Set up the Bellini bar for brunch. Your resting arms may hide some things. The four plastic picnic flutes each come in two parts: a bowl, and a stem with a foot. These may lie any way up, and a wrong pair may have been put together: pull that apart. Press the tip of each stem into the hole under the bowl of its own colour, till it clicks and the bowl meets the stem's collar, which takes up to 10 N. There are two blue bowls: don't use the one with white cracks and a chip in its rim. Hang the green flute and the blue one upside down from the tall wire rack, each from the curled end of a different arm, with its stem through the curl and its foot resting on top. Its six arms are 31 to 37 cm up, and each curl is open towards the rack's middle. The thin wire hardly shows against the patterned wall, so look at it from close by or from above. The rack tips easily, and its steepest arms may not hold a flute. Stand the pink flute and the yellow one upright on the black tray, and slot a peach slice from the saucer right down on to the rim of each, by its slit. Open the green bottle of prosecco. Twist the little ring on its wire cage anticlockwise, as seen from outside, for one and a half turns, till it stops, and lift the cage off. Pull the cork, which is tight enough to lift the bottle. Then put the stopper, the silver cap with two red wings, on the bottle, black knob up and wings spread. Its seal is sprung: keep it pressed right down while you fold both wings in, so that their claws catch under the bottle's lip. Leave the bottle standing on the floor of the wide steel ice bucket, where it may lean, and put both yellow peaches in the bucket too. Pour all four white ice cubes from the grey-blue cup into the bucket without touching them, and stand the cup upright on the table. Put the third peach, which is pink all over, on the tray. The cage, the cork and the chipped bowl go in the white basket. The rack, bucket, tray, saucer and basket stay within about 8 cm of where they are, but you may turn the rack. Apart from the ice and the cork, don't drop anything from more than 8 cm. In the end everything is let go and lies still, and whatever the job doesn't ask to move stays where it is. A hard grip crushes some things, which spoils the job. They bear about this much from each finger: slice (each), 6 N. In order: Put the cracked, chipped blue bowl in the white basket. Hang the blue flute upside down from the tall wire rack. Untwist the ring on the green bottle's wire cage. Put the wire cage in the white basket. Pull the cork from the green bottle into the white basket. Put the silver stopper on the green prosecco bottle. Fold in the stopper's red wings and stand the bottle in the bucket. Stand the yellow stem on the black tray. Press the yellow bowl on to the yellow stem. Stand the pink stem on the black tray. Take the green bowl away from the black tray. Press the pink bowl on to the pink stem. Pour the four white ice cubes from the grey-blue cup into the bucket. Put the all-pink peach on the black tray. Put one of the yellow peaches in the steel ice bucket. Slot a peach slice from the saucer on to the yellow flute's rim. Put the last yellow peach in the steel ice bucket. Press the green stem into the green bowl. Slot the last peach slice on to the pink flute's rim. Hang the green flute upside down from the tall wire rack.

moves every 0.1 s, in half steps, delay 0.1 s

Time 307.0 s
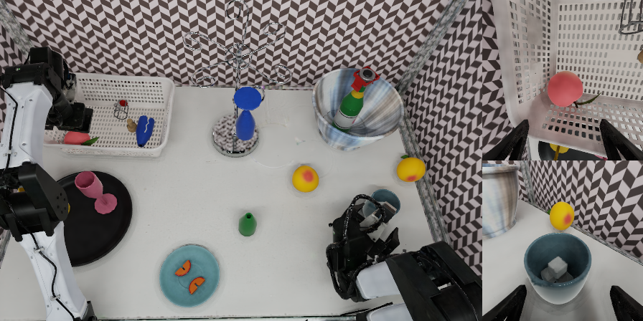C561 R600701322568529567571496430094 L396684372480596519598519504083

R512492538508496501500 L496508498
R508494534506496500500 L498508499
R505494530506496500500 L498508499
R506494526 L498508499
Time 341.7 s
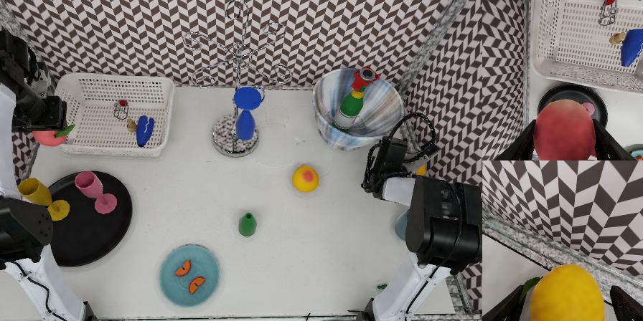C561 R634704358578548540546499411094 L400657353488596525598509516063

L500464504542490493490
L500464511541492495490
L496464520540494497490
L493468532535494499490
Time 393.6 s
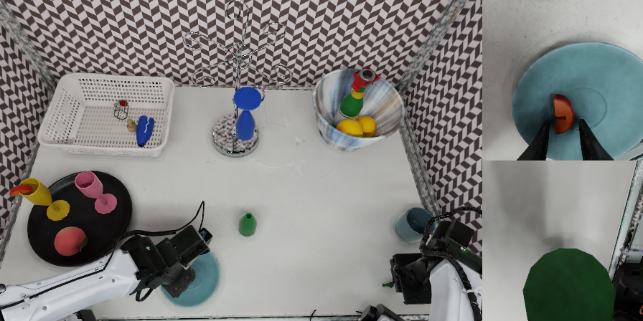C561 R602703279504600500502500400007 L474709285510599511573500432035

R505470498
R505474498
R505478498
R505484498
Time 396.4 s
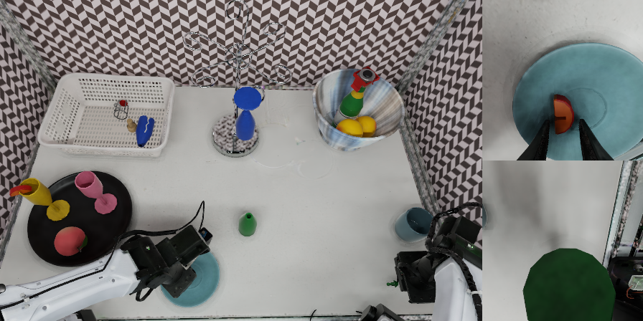C561 R603699278506600499501499400007 L474709285510599511573500432035

L500500500499500502483
L498500499500500500490
hold
hold
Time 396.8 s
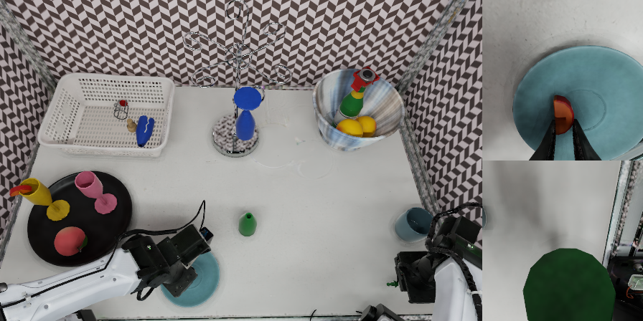C561 R603699278506600499501499400007 L474709286510599512573500432020

L497502497
L497502497
L497502497
L497502497
L497502497
L497502497
L497502497
L497502497
L497502497
L496502498
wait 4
L496476498
L496450498
L499432502502492494500
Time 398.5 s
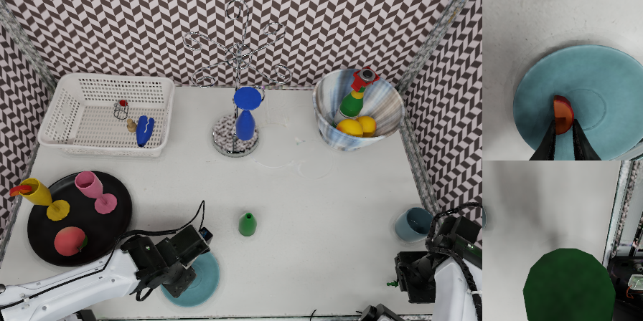C561 R603699278506600499501499400007 L473707285510599511573500432020

L503424508507486488500
L494436515512474481500
L485448520514466478500
L480458528517460475500
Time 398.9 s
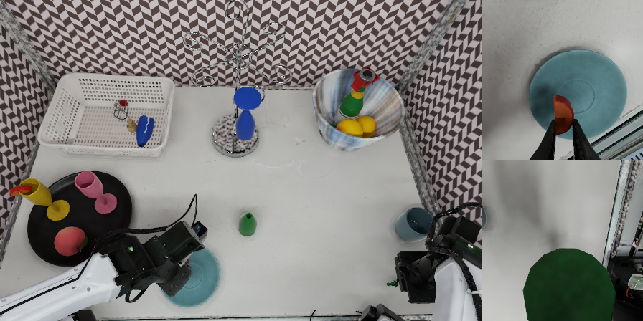C561 R603699278506600499501499400007 L473697287518597518578497438020

L474468530518458473500
L473474534520456474500
L476472542523456471500
L479470545524456469500
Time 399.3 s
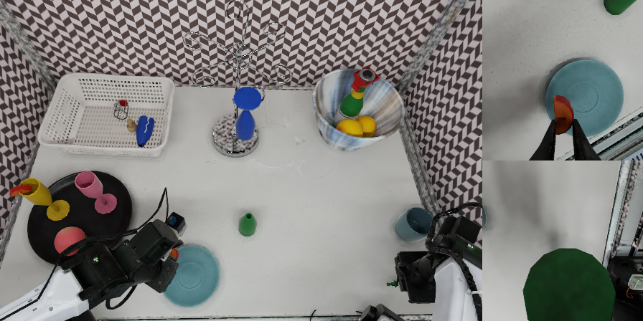C561 R603699278506600499501499400007 L468693289526592530588490454020

L479468550525456467500
L481466551525456467500
L480466552526456468500
L480464552526458468500
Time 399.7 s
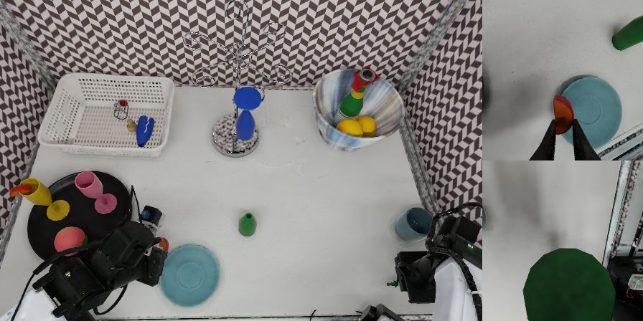C561 R603699278506600499501499400007 L463690294532583545594480471020

L478462554526456468500
L478460554527456466500
L478458554528456464500
L475456555528456464500
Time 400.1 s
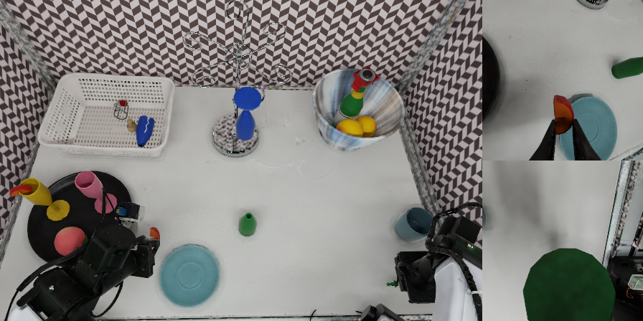C561 R603699278506600499501499400007 L459687300533573560594468488020

L473454554530456465500
L475450555530456465500
L473452554530456465500
L471448555531454463500
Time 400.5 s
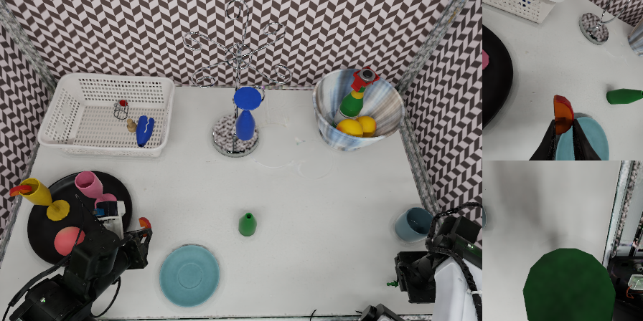C561 R603699278506600499501499400007 L455684305530561573589455502020

L469444554531454461500
L468442552533454462500
L468438552533454462500
L466438551533454462500
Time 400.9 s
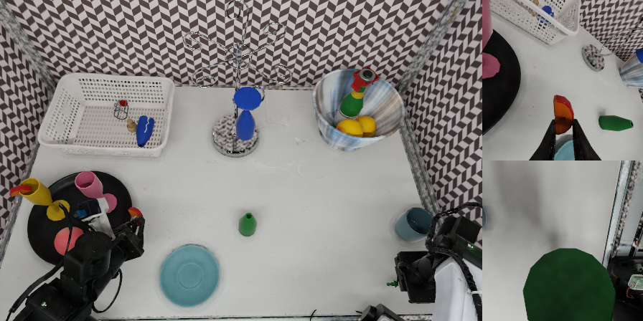C561 R603699278506600499501499400007 L450681310522549584580441514020

L463436552533452462500
L462438549533452462500
L462442549533452462500
L459442546533452462500
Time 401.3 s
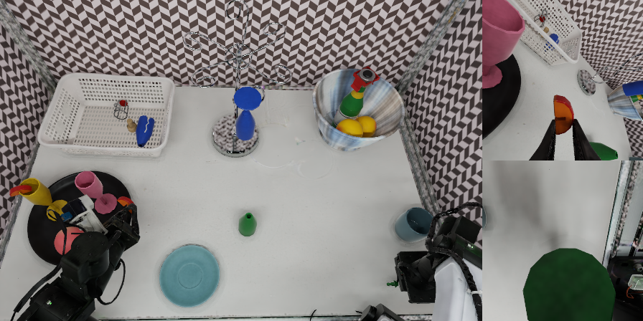C561 R603699278506600499501499400007 L446676316511537592566428521020

L457440545534450460500
L458438543536450461500
L456438543537450459500
L455438540537452459500
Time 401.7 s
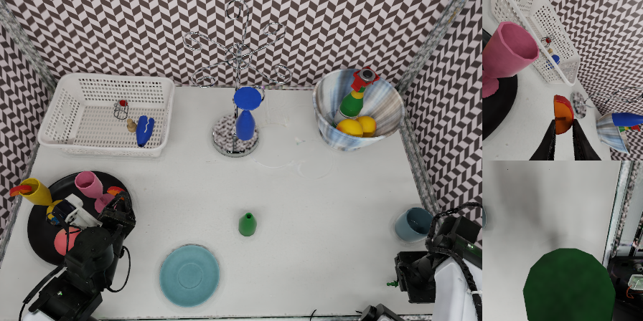C561 R603699278506600499501499400007 L441672322495527596550417526020

L456438538537452459500
L457436536538452460500
L457434536538452460500
L456426538541450459500
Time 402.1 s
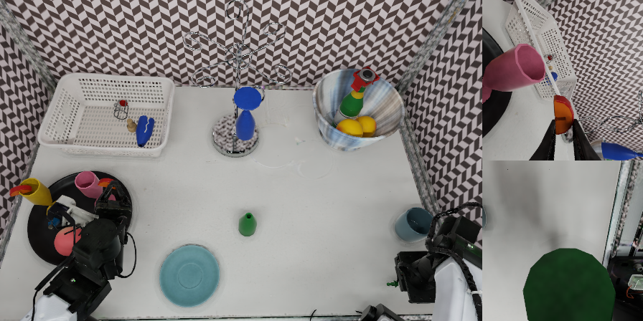C561 R603699278506600499501499400007 L436671326479521596532409527020

L456420538544450457500
L457430536544452457500
L459444531540454460500
L467456523535464467500
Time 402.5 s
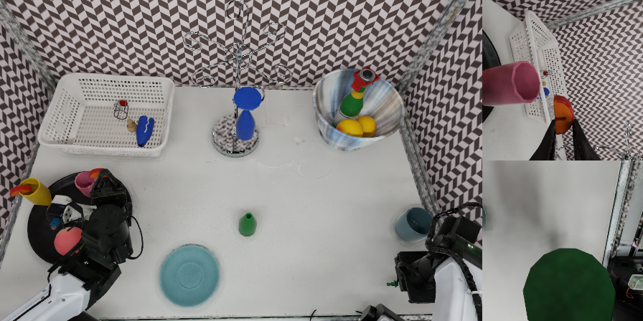C561 R603699278506600499501499400007 L431667332461514591513403520020

L477466514530474476500
L485472509526482480500
L491482507520486484500
L493490506515488489500
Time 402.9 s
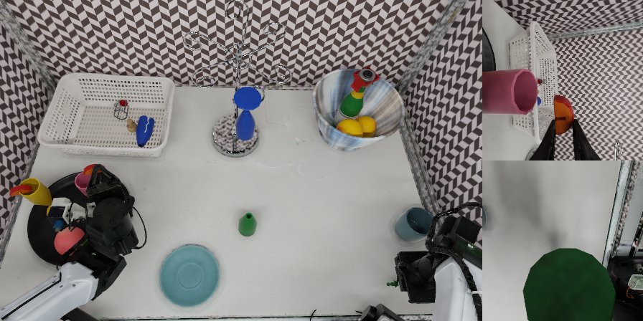C561 R603699278506600499501499400007 L429666333454510588504401513020

L494496504513490490500
L497500503512490492500
L497498503509492493500
L497496501509494495500
